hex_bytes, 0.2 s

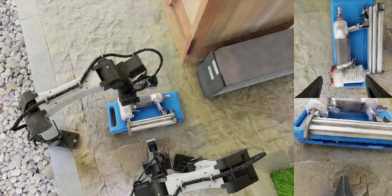R 22 1036 13, -19 67 72, 97 -1 26, 0. L -49 956 221, 29 95 -10, 16 -15 -98, 70. Camera 1136, 0 98 21, 100 0 0

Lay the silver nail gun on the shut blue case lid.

800800800800800800FFF8008008008008008003FF
